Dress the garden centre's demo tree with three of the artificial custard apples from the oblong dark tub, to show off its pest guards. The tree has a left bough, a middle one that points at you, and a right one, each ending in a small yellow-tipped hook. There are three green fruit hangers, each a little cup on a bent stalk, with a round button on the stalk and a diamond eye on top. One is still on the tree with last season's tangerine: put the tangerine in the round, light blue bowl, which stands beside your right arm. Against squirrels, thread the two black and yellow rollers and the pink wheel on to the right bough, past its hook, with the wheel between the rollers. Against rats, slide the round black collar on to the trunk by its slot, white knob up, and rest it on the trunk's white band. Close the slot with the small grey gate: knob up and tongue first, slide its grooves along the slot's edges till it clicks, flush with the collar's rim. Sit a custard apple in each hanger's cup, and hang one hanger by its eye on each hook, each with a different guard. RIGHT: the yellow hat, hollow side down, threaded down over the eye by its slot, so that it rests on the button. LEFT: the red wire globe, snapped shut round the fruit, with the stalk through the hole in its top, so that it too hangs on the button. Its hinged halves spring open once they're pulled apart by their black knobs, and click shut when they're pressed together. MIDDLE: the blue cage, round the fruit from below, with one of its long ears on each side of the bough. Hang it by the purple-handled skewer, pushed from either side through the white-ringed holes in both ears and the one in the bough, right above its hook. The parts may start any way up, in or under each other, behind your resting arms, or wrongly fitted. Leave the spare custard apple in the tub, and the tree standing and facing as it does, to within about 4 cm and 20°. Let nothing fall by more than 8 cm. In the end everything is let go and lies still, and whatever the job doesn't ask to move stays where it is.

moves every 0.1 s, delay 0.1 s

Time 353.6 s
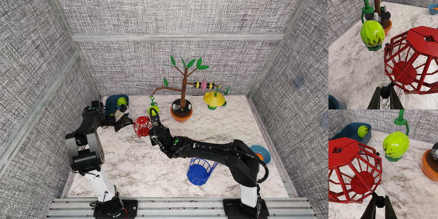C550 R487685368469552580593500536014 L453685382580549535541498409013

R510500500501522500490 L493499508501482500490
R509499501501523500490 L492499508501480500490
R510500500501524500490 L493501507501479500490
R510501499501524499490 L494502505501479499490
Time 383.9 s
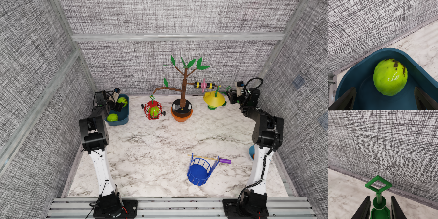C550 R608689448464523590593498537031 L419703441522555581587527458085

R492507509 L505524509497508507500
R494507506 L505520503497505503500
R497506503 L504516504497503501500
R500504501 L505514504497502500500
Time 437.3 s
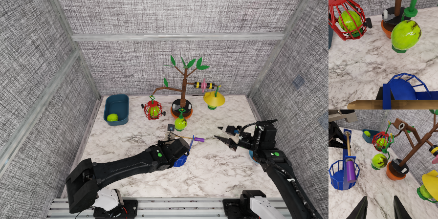C550 R558659347426535558541455579040 L504680352508558581599504487004

R488489474513490479500 L499487511504503494497
R488490476513491480500 L502486506504502494497
R493496484509494485500 L505486502504502495497
R491500492507496487500 L505486501504501495497
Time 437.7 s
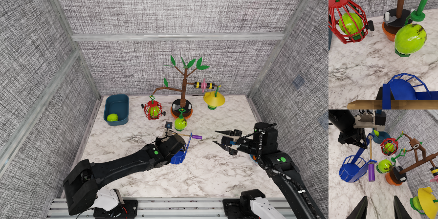C550 R552654338426540554522438576040 L502680354510558581599503486004

R489503498506498489500 L504486501503501494497
R485501500506497490500 L504486501503501494497
R491500503505500493500 L504486501503501494497
R495499509504502495500 L504486501503501494497
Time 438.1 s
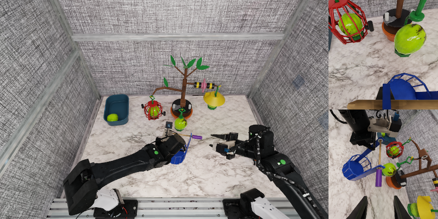C550 R548656336427544552512433574040 L502680354510558581599504486004

R496498510504503497500 L504486501503501494497
R494498511503502499500 L504486501503501494497
R493497511503501500500 L504487501503500494497
R493499511 L503488502503500495497
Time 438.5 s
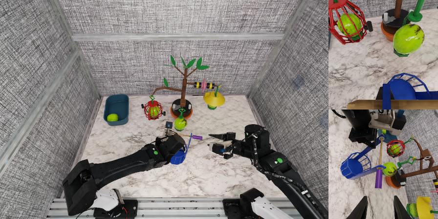C550 R547656337428545553511432573040 L503679354511557581599502484004

R492500510 L502492502503499496497
R494500508 L502494501502499497497
R496500506 L501495501
R498501505 L501495501
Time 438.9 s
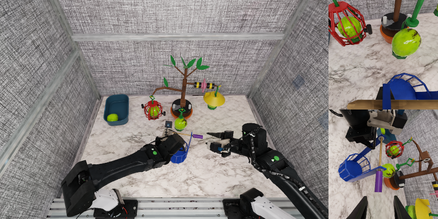C550 R545656339428544554511431572040 L503678354513556582599500484004

R498501504 L501495501
R498502503 L501495501
R498502503 L501495501
R498502503 L501495501
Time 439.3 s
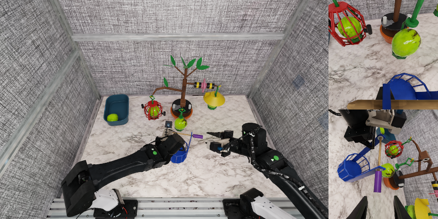C550 R545656339428544554511431571040 L503678354513556582599500484004

R498502503 L501496501
R498502503 L500497500
R498502503 L500498500
R498502503
R498502503
R498502503
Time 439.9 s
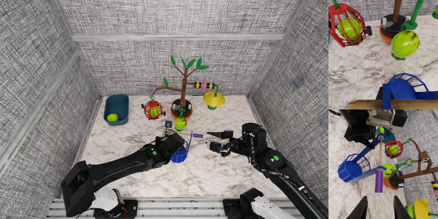C550 R545656339428544554512431571040 L504677354513555582599499484004

R499501502
hold
hold
hold
